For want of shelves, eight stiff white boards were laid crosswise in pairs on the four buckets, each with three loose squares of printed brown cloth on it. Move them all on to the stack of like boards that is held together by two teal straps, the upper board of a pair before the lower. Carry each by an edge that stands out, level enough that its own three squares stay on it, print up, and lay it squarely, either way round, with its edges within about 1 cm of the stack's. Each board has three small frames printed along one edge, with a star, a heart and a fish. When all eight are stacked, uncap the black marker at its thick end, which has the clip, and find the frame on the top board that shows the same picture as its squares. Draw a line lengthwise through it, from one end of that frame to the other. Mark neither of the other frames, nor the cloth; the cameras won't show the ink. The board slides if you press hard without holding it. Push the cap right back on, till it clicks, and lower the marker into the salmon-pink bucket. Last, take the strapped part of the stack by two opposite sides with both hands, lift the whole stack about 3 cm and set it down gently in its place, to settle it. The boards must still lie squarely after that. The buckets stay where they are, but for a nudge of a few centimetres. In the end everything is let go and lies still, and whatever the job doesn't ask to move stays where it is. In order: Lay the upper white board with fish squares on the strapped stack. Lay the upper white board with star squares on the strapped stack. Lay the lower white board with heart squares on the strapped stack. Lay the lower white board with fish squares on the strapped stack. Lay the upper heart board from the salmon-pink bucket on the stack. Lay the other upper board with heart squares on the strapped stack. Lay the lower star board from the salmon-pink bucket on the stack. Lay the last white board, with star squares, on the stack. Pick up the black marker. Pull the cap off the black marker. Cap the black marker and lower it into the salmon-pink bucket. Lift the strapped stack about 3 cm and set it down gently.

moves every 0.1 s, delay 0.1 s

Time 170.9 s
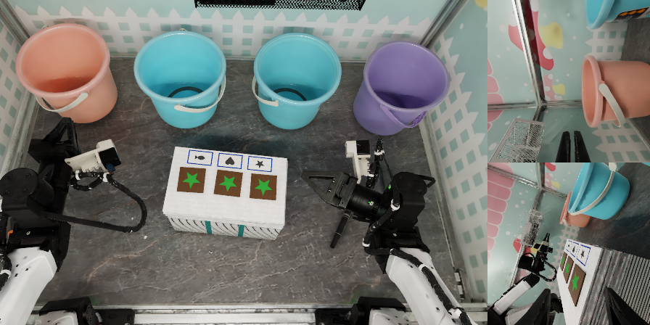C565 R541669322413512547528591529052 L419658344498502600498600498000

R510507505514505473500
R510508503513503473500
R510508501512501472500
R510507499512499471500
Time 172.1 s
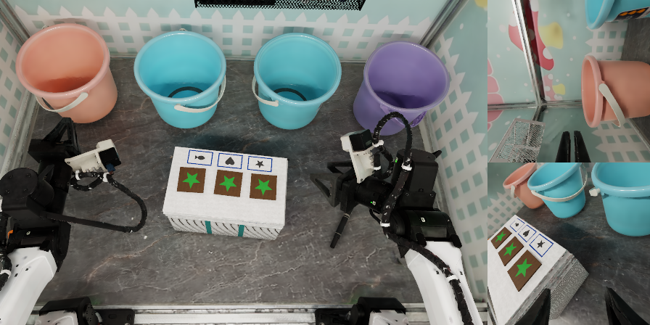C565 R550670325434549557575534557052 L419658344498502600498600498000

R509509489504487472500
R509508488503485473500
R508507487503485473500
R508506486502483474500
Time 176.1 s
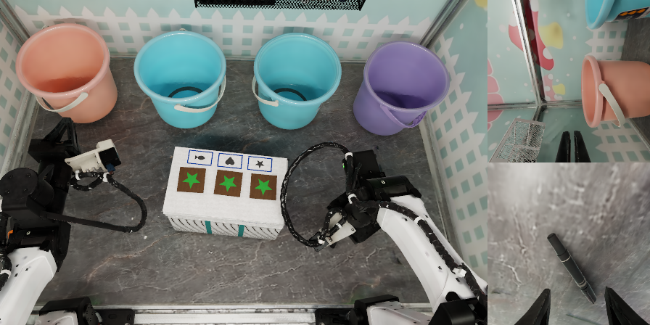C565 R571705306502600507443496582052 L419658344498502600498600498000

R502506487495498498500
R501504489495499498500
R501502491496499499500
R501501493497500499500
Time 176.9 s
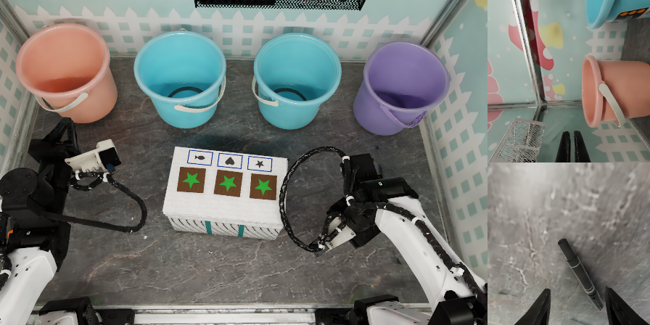C565 R571706303504600502441500581052 L419658344498502600498600498000

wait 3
R500506501
R500513500
R499518501
R499519504
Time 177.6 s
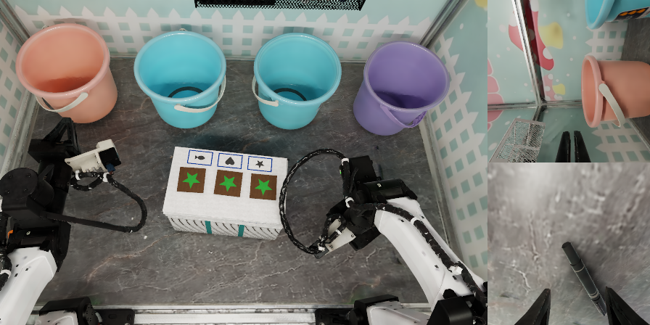C565 R572708301505600500441502581052 L419658344498502600498600498000

R498516507
R498513508504500501500
R498508508504500501500
R498507508503500501500
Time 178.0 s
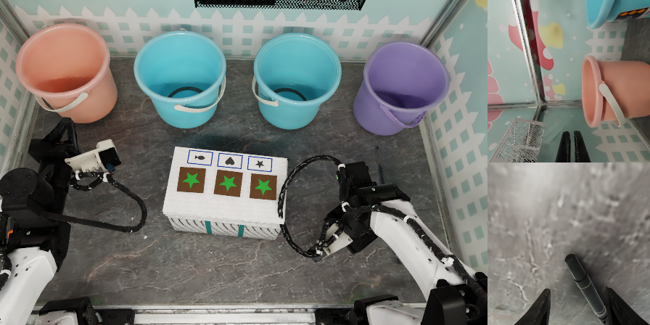C565 R572713300505600500441503581052 L419658344498502600498600498000

R498507508
R498509506
R498510505
R498508505
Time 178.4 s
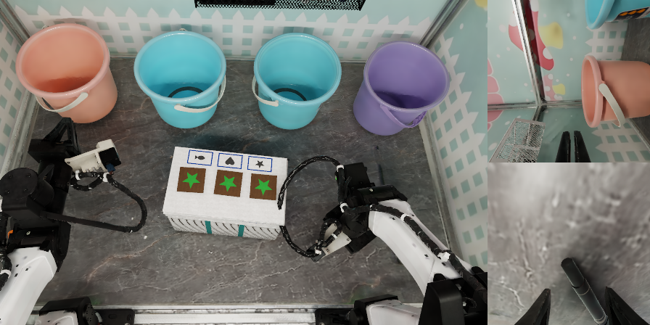C565 R572715301505600500441503581052 L419658344498502600498600498000

R498505506
R498502506
R498501505
R498501504
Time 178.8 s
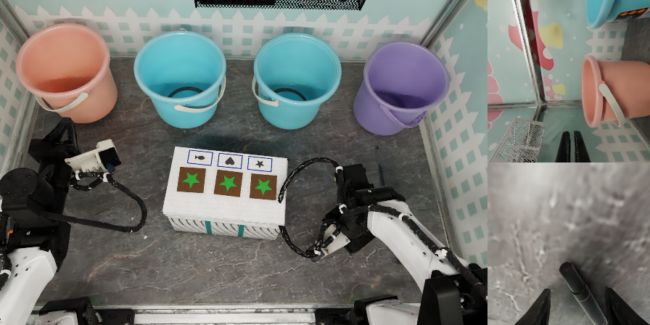C565 R572717301505600500441502581052 L419658344498502600498600498000

R498501504
R498501503
R499501502
hold
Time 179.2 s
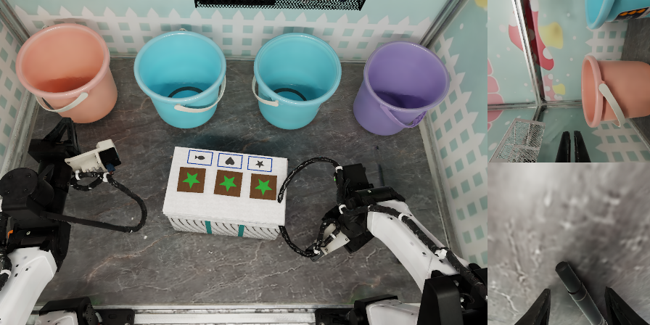C565 R571717302504600502441501581052 L419658344498502600498600498000

hold
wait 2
R500502500
R500503500
R500505500
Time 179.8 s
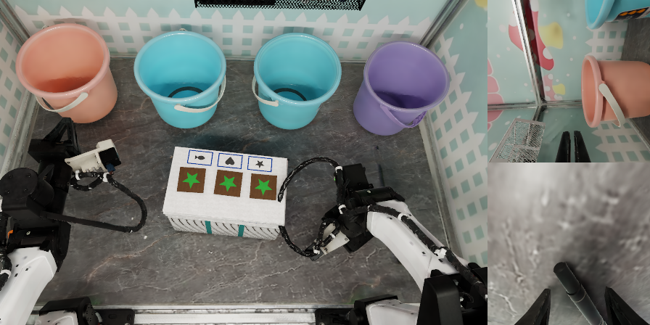C565 R571717302504600502441501581052 L419658344498502600498600498000

R500505500
R500505501
R500504501
R500500500
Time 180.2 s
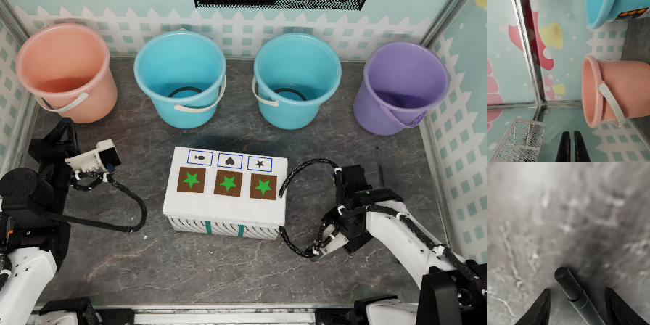C565 R571718302504600502441501581052 L419658344498502600498600498000

hold
R500499500
R500498499
R500497499
R500496499
R500496499
R500496499500500500460
R500496499500500500460
R500496499500500500466
R500496499500500500485
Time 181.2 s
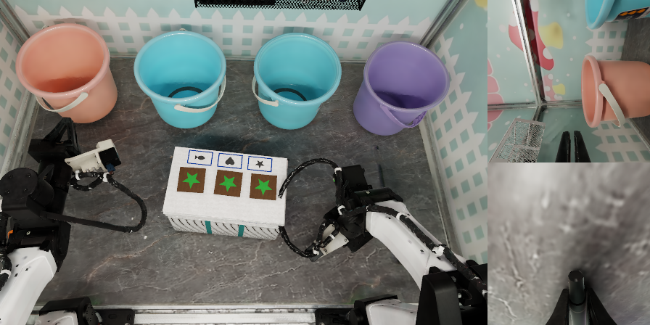C565 R571718302504600501441502581015 L419658344498502600498600498000

R500496500500500500487
R500497501501500500487
R500498502501500500487
R500498503
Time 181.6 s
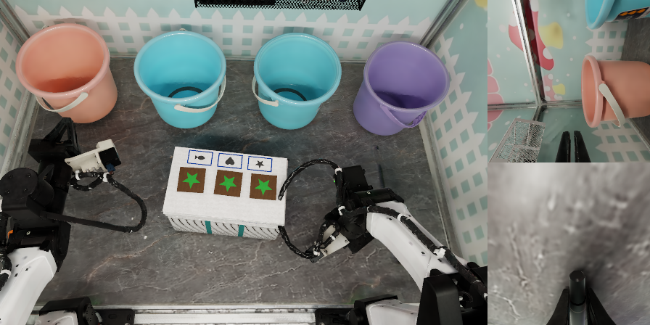C565 R571718301505600501441502581015 L419658344498502600498600498000

R500499502
R500499502
R500499502
R500499502
R500499502
R500499502
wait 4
R500492500 L508499497500503500540
R500484500 L516498493500506500540
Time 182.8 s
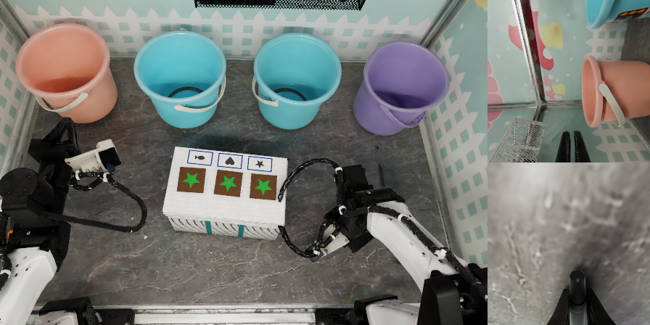C565 R571717302504600502441501581015 L419658344498502600498600498007

R499471501 L528497487500511500540
R499463499500502501490 L538497481500516500538
R499463496 L540502480499517500530
R498464494498506501490 L542508478497518500512
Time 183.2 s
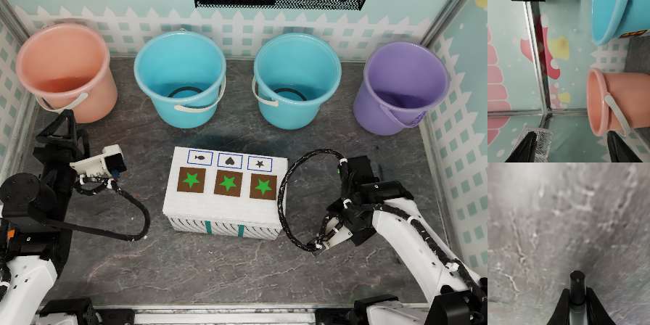C565 R571708305503600506442497581015 L427654340508499600498600501069

R496465494498509502490 L543511477496519500500
R493464496499511503490 L544510475495519500500
R494476495499509502490 L531510482496514500500
R492477497500510504490 L530511481495514500500
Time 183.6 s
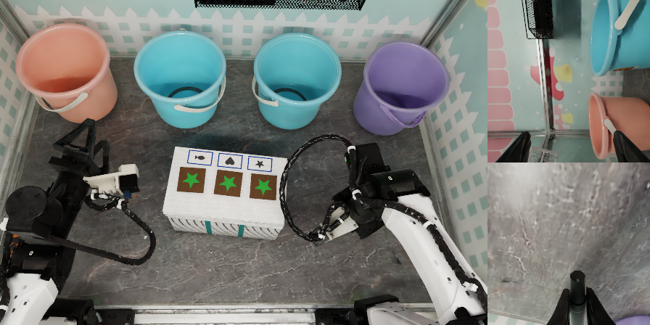C565 R570695307503600510447493585014 L440652333526498597499600503075

R490475499500513504490 L532513479495515500500
R488467505503515506490 L539512474495518500500
R486462508505516507490 L542509470496520500500
R486464506504517507490 L540510470495519500500
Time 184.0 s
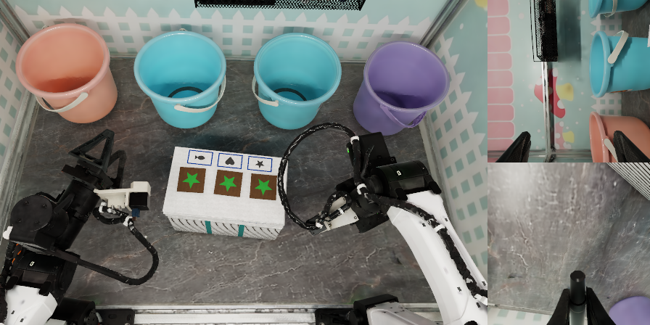C565 R567685309501599514457488590014 L450651327540498591499600503075

R486466505503517507490 L539511470494519500500
R485465506503518508490 L537512476494517501500
R485465507502518509490 L535512483494515501500
R485469508501517509490 L532510488495513501500
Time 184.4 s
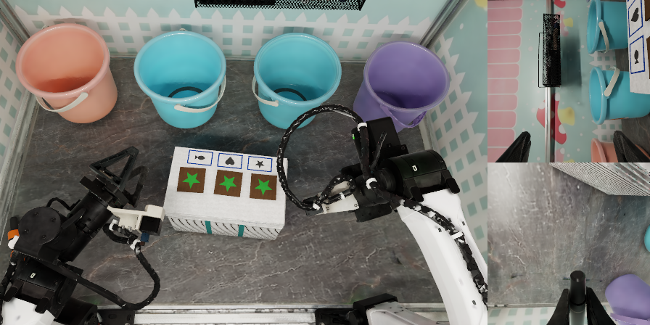C565 R563671312497597523472477593014 L462651318557498582499600503075

R484469509501518510490 L525505495497509500500
R484469510501518511490 L519503502498505500500
R485472509501516510490 L513497505
R482473511502518512490 L508491503502501498500
